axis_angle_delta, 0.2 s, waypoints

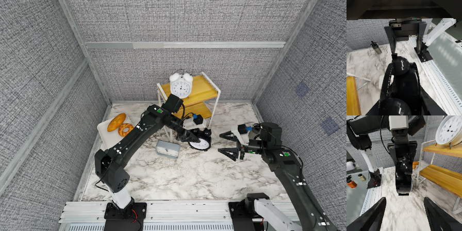R 208 -137 302, 27 94 -22, 95 -29 -7, 74. L 237 -41 305, -22 -84 -50, -97 26 -1, 39. Camera -120 72 880, 64 0 -77, -1 -100 0

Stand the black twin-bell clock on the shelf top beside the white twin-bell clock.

right position: 0.3 1.0 0.7; rotation: 0.75 -0.66 0.00 5.6; gripper: 7.3
left position: 0.0 0.0 0.0; rotation: 0.43 -0.10 -0.90 0.2; gripper: 0.0
